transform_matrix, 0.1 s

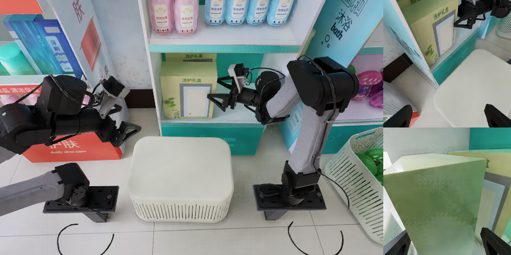R 356 -105 140, 40 91 -6, 91 -41 -7, 91. L 145 160 233, 53 -61 -59, -76 -65 -1, 92. Camera -245 -2 724, 59 -2 -81, -2 -100 2
right matrix: 0.085 0.911 0.404 0.356 0.026 -0.408 0.913 -0.105 0.996 -0.067 -0.058 0.140; gripper: 0.091
left matrix: 0.378 -0.758 0.531 0.145 -0.447 -0.652 -0.612 0.160 0.810 -0.006 -0.586 0.233; gripper: 0.092

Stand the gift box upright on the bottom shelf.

right matrix: 0.320 0.778 0.541 0.338 0.132 -0.602 0.788 -0.129 0.938 -0.181 -0.295 0.100; gripper: 0.092
left matrix: 0.378 -0.758 0.532 0.145 -0.447 -0.653 -0.612 0.160 0.811 -0.006 -0.586 0.233
